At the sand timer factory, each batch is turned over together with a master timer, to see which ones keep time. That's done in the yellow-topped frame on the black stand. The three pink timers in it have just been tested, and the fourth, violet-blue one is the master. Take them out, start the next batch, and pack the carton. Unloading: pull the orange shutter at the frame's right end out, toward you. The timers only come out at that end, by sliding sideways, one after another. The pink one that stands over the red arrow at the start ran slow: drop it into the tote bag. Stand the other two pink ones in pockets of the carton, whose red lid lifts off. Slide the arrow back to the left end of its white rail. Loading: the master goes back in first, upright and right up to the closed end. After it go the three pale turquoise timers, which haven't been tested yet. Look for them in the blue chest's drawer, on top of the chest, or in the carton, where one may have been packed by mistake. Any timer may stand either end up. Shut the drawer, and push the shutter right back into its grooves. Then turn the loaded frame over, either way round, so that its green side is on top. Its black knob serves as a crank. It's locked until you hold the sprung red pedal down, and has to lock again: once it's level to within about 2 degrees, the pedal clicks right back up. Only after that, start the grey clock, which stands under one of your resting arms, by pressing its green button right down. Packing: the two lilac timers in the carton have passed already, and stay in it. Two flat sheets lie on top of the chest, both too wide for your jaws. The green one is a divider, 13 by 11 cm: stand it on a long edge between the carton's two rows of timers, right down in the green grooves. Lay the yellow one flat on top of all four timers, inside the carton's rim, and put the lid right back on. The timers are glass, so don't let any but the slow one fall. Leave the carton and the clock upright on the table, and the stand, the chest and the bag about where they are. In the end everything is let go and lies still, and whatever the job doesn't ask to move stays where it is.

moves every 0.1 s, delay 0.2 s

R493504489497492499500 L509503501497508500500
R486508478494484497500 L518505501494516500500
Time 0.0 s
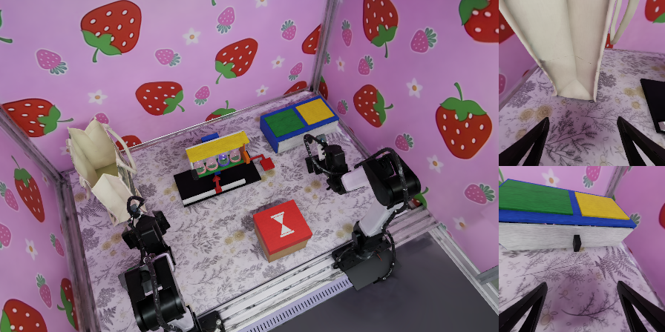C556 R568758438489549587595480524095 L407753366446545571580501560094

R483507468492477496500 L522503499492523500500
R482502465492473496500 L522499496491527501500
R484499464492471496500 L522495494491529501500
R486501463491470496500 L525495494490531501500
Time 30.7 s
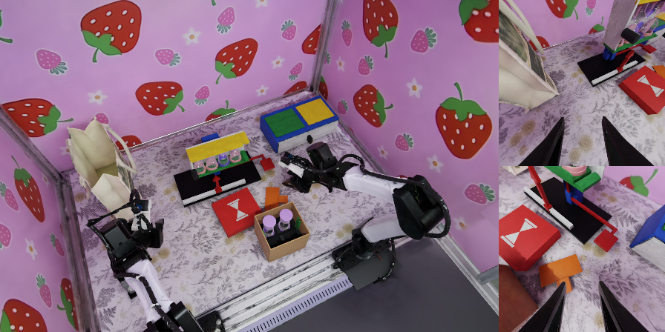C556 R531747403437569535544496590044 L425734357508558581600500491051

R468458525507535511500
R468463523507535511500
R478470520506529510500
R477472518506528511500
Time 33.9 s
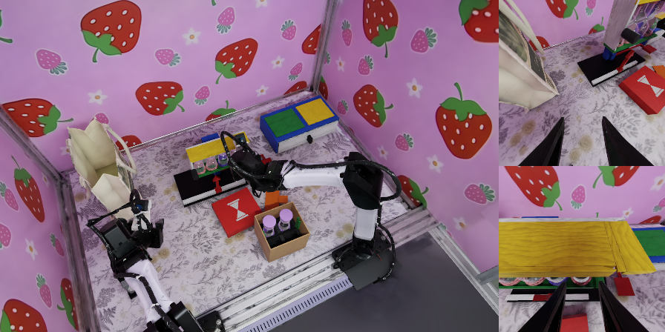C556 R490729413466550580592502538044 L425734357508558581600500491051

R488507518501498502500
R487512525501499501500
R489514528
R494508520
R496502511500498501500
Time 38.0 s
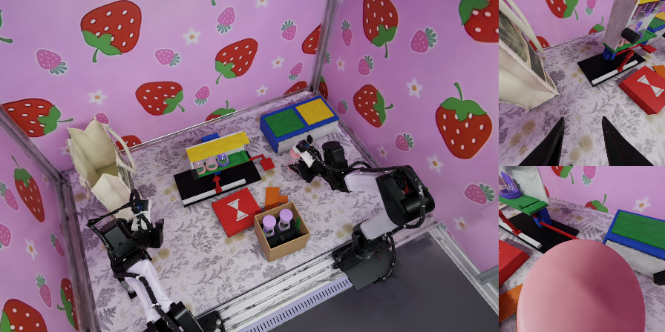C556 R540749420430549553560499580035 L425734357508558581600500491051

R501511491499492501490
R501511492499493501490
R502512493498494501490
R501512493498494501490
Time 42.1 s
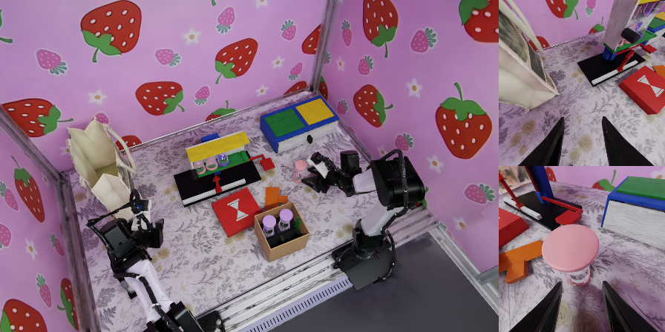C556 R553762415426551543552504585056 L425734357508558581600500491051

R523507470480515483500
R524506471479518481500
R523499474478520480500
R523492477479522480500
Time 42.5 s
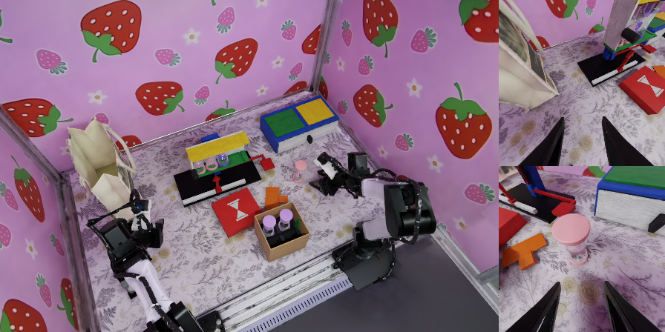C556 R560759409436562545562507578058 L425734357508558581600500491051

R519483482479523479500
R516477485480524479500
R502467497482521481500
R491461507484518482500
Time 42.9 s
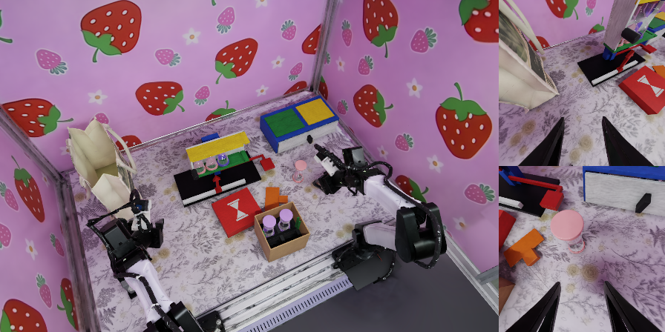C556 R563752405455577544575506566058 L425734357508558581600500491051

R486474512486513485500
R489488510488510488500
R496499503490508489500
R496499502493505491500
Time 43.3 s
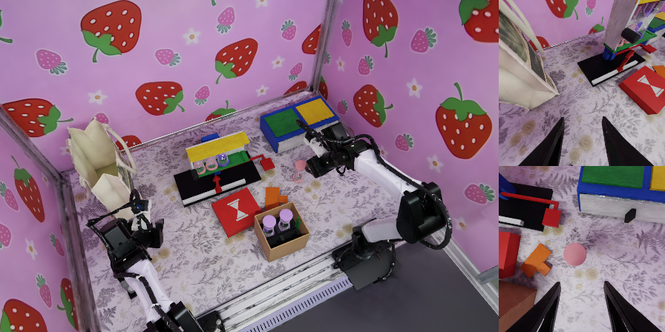C556 R555739411469587538583505556058 L425734357508558581600500491051

R495496504496503493500
R496495504497502494500
R499497501498501495500
R499499500497501495500
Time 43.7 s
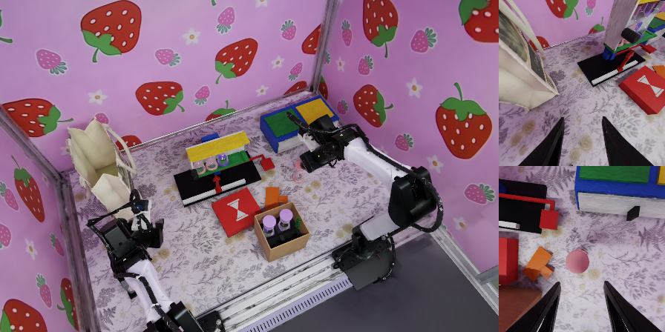C556 R551739413475591533585504552058 L425734357508558581600500491051

R499502499497501494500
R498503501496502493500
R497503501496502493500
R498503501496502493500
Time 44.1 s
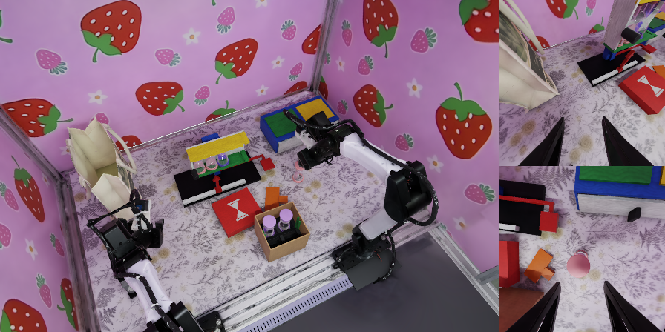C556 R550739415477593530586504551058 L425734357508558581600500491051

R500501500497501494500
R503500498498501495500
R504499496499500496500
R504498496500500496500
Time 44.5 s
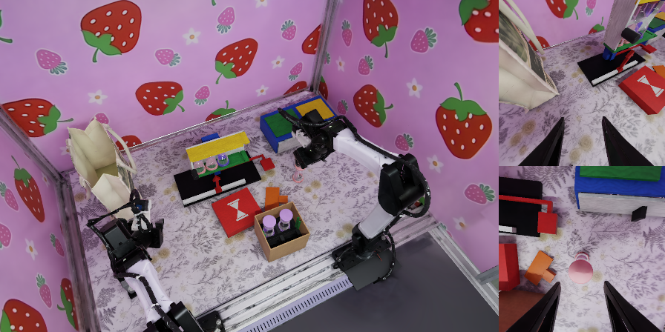C556 R548740416481594527587504550058 L425734357508558581600500491051

R504498497500500496500
R504498497500500496500
R503498498501500497500
R502498499
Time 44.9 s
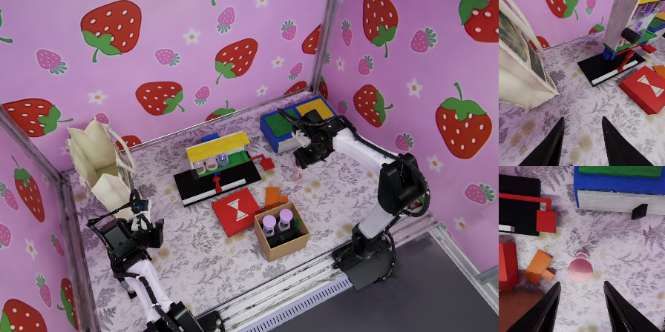C556 R548740416482595526587503549058 L425734357508558581600500491051

R501499499
hold
hold
hold
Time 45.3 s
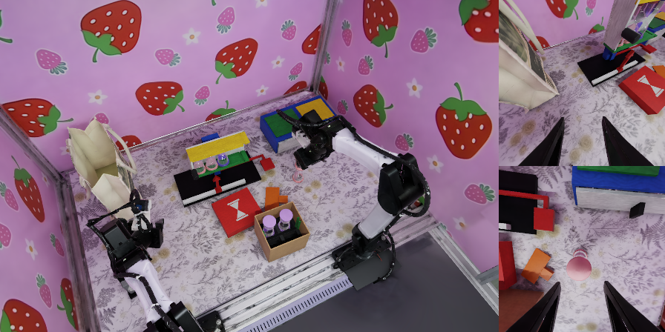C556 R549740415484595526587501549058 L425734357508558581600500491051

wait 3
R494505505502494502500
R487512510504488503500
R487524511503489502500
R490537509500493500500
R495534504497496499500
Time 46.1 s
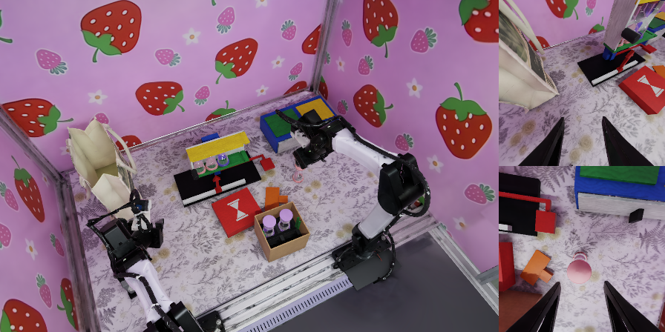C556 R548740417483594529585500553058 L425734357508558581600500491051

R498525499496497499500
R499513499498498500500
R499509499
R499510498
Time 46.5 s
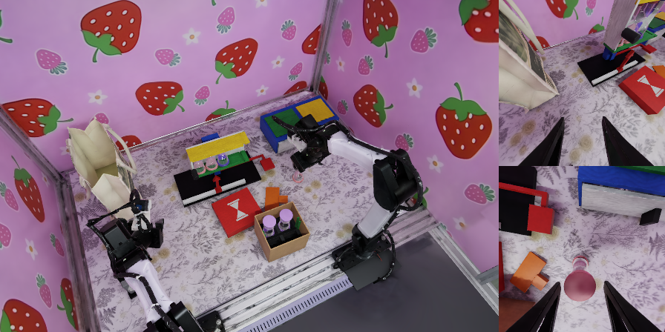C556 R547747418483595527584499555058 L425734357508558581600500491051

R500510498
R500510498498498500492
R500509498498498500492
R500508498498498500484
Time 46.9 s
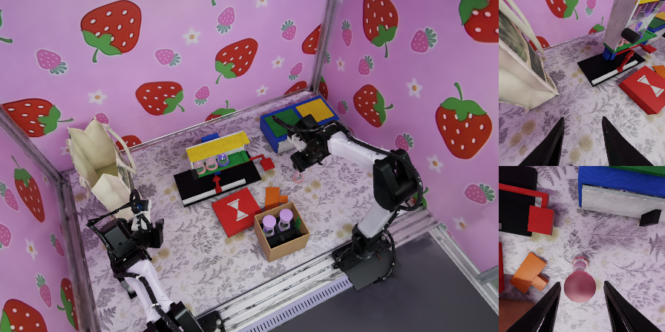C556 R547747418483595528583499555057 L425734357508558581600500491051

R499506499498499500484
R499505500499499500484
R500504500499500500484
R500504500499500500492
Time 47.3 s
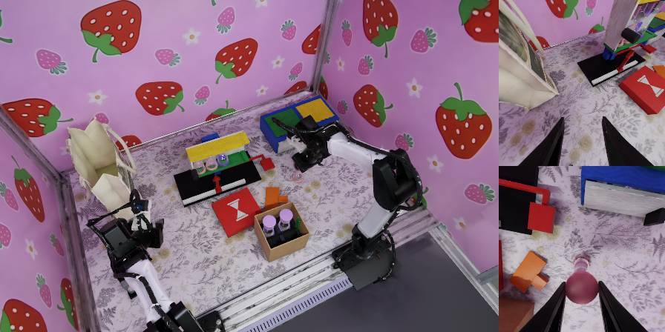C556 R546748417482595527583500556043 L425734357508558581600500491051

R499504500499500500492
R501493492496500499492
R503481484493501499490
R496465471493501502490
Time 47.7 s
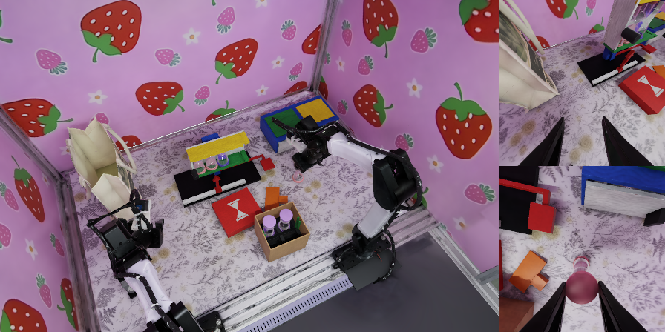C556 R546748417482595527582500557043 L425734357508558581600500491051

R489450461494502505490
R483437456499501508490
R482429454501502511490
R485429454502504511490
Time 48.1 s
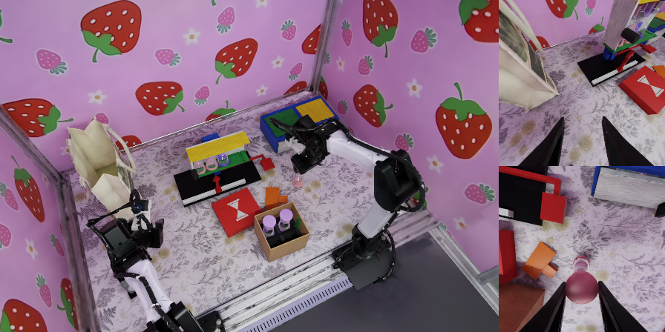C556 R544744410481596519581505558043 L425734357508558581600500491051

R488433453502505510490
R490437452502506509490
R492439452503507508490
R496447455503508507490
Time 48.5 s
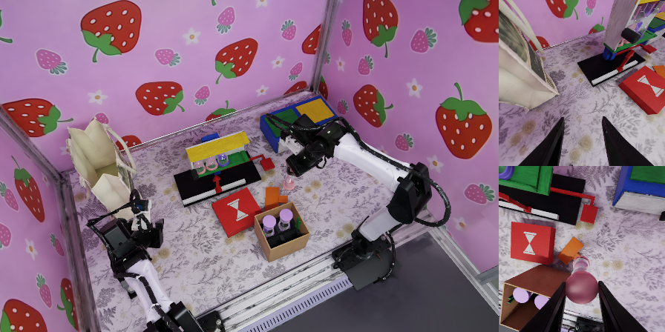C556 R535726397470593520579512560043 L425734357508558581600500491051

R500455459503508505490
R505462464503509504490
R505472465502507502490
R504478463502505501490
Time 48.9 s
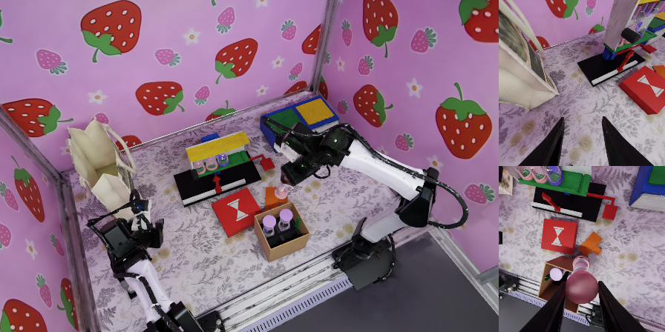C556 R529713381465591519577517561043 L425734357508558581600500491051

R503483462501503501490
R506483476502504501490
R504488478501503500490
R501493476500500499490
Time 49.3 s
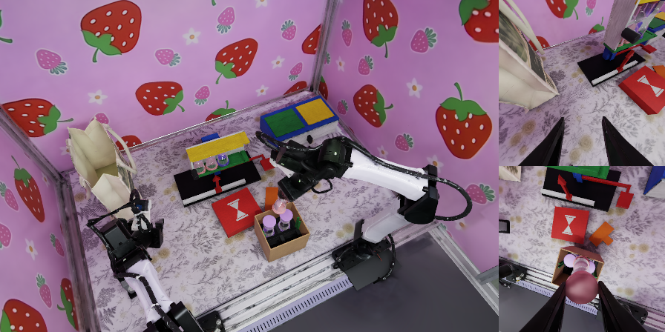C556 R526712367466593516575516564043 L425734357508558581600500491051

R497498468498496497490
R498497475498497498490
R496497476498496497490
R494497473497494498490
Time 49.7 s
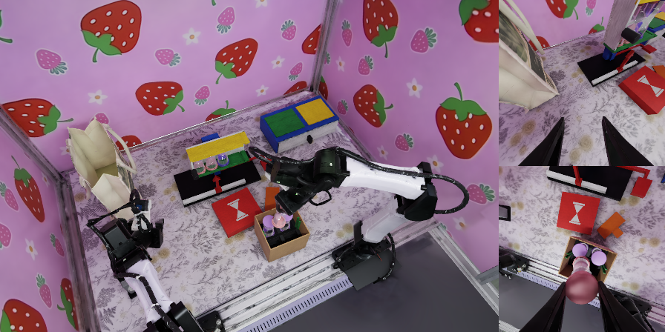C556 R524714357470595511572515568043 L425734357508558581600500491051

R496493479498495499490
R500490490500498501490
R500494500499510505490
R497501503497518507490
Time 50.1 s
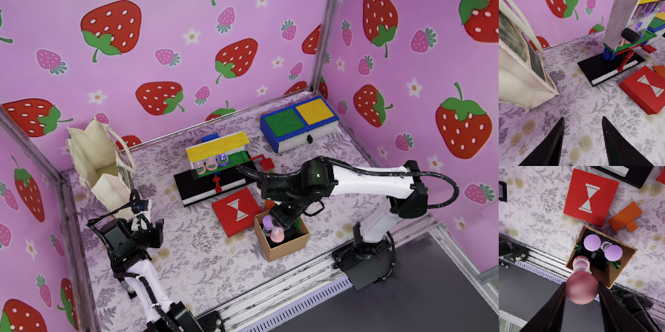C556 R521717349475597506567513573043 L425734357508558581600500491051

R499514503495525506490
R501520503494528506490
R501508503496522507490
R501503503498518506490
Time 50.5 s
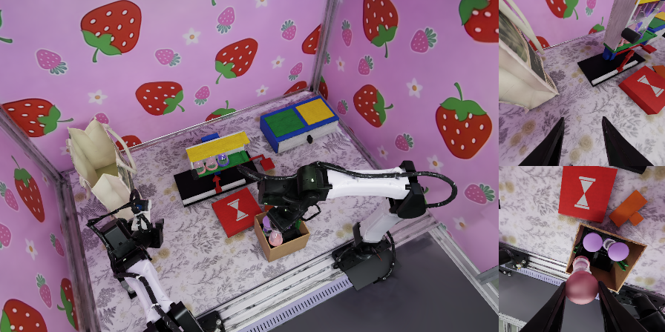C556 R520724348477597505577515563043 L425734357508558581600500491051

R500500503500515506490
R503504502501513503490
R505504502501511502490
R504498503502509503490
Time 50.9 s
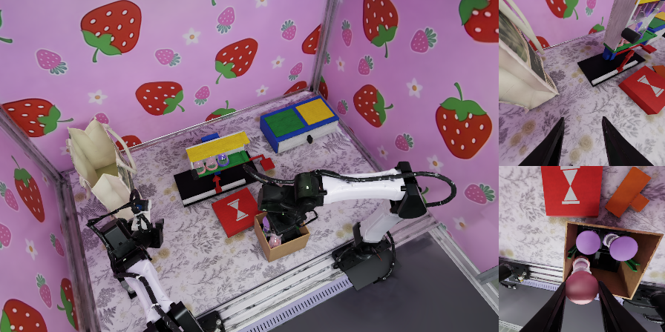C556 R521731348479598505586516549043 L425734357508558581600500491051

R504498503502508502490
R504498502502507502490
R504499502502507501490
R505500502502506501490
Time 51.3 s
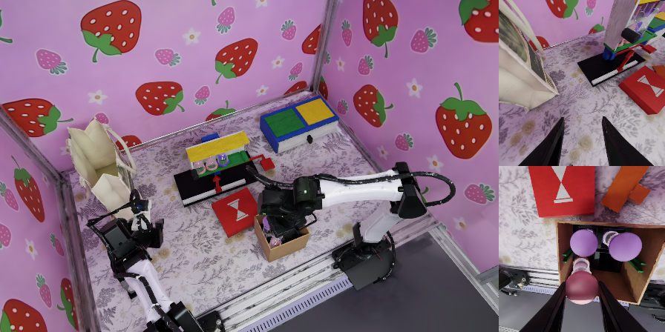C556 R521735348479598506589516543043 L425734357508558581600500491051

R505500502502506500490
R505501502502506500490
R505498502502504500490
R505496502502503500490
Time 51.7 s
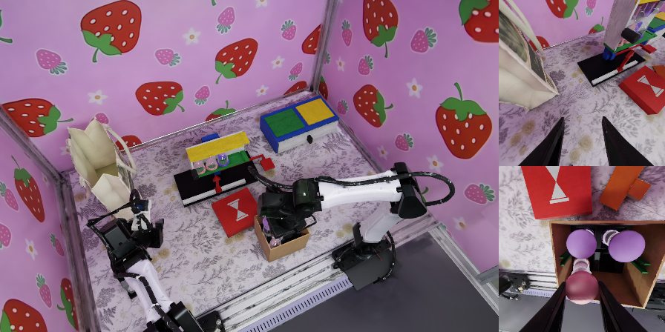C556 R521737348480598507591516539043 L425734357508558581600500491051

R505494502502502500490
R505494502502502500490
R505494502502502500490
R505494502502502500490
R504494502502502500490
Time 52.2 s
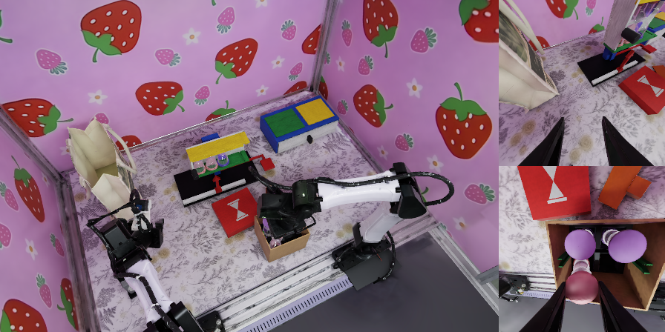C556 R521738348480598507592516537043 L425734357508558581600500491051

R503494502
R503494502
R502494502
R501494501
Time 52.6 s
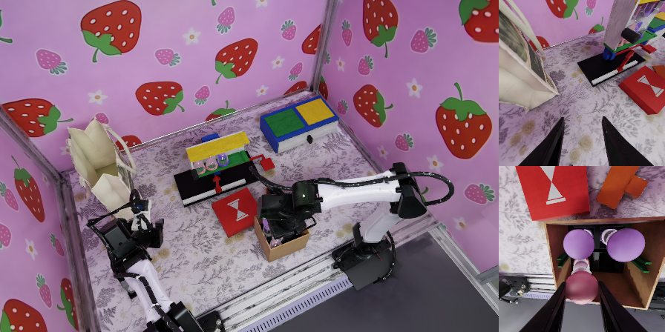C556 R522738348481598508592515536043 L425734357508558581600500491051

R499494501
R498495500
R497497500
R497499500
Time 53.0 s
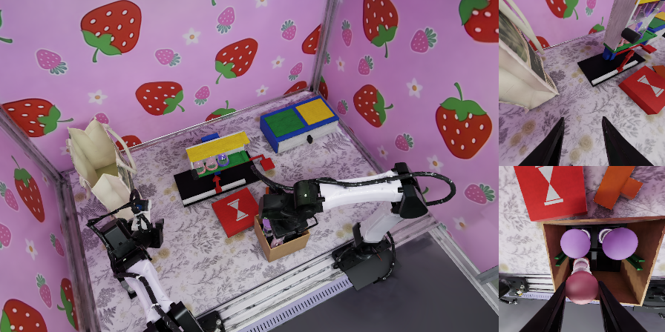C556 R523737348481598509592514536042 L425734357508558581600500491051

R498499501
hold
R499505500503500501490
R499511499505500500490
R500512499504501500490
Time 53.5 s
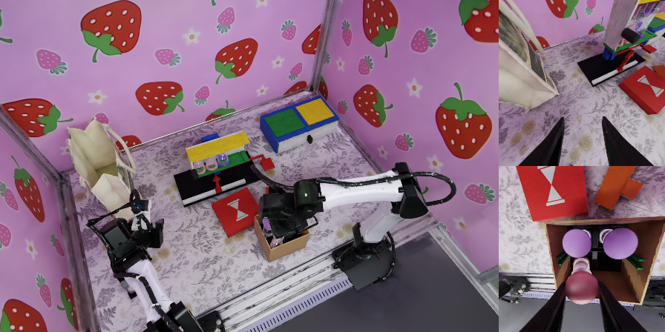C556 R522736348481598509592515536042 L425734357508558581600500491051

R501511501
R503508507
R504507510
R506507512
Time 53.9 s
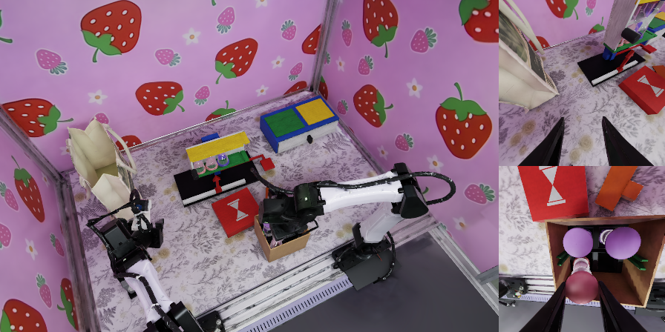C556 R522737347480597512592514537042 L425734357508558581600500491051

R506506511
R504506507
R503507504
R502510501502499497490
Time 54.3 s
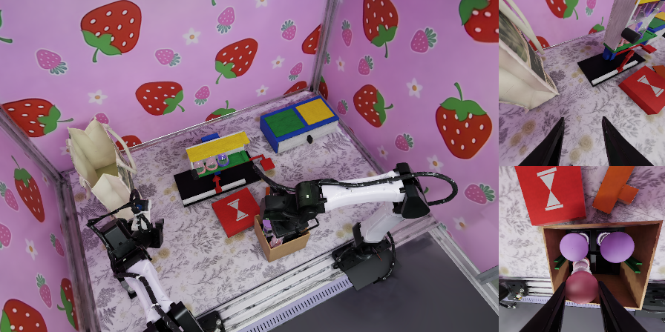C556 R523737349479597513592515535042 L425734357508558581600500491051

R502512499503499497490
R501515498504499496490
R501517497504500496490
R501517498503500496490
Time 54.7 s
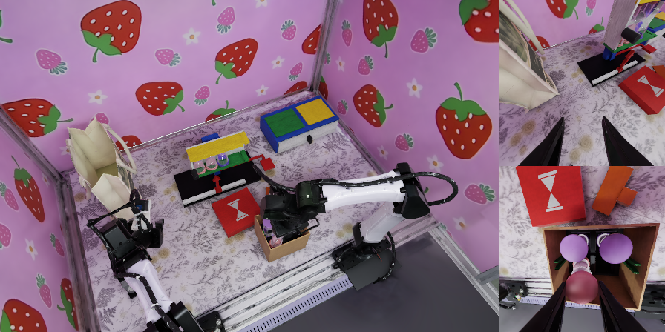C556 R523737350479597514592515536042 L425734357508558581600500491051

R501515501503501496490
R501513502502501497490
R501513502501501497490
R502513501501501497490
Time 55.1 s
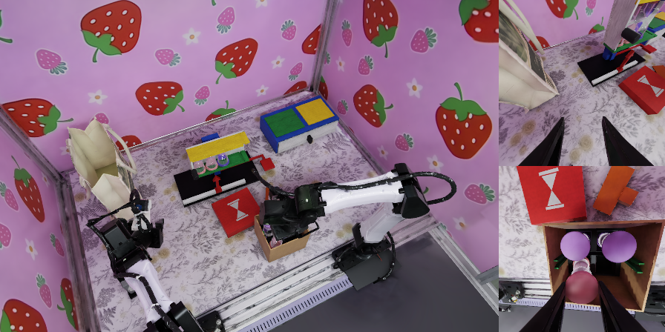C556 R523738349480597516592513537042 L425734357508558581600500491051

R502513501501501497490
R501511502501501497490
R501506502
R502503501
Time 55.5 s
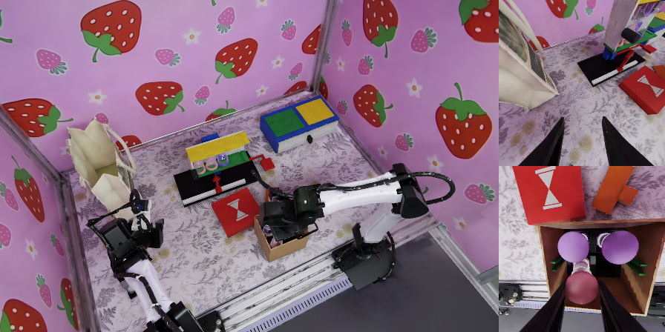C556 R523740349481597517592512537042 L425734357508558581600500491051

R502501501
R502500501
R502500501
R502500501
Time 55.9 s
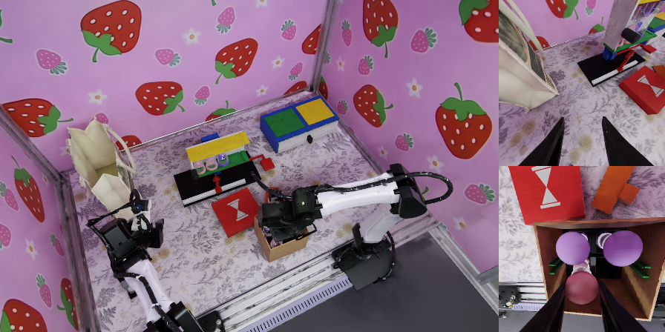C556 R523741349482597517593511536042 L425734357508558581600500491051

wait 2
R500502500506502498490
R500504499510504496490
R497506495512502494490
R496505492512501493490
R497501493507500495490
R497501495502500497490
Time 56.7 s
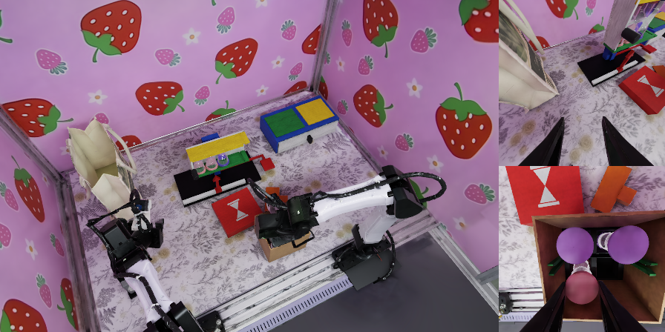C556 R522743347486596525593504537042 L425734357508558581600500491051

R499501497
R499500497
R499500498498501499514
R499500498498501499508
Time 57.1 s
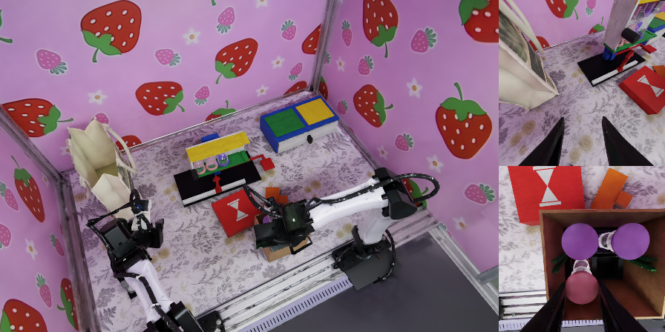C556 R521743346488595530593500538042 L425734357508558581600500491051

R499500498498501499505
R499500497
R499499497
R499498497
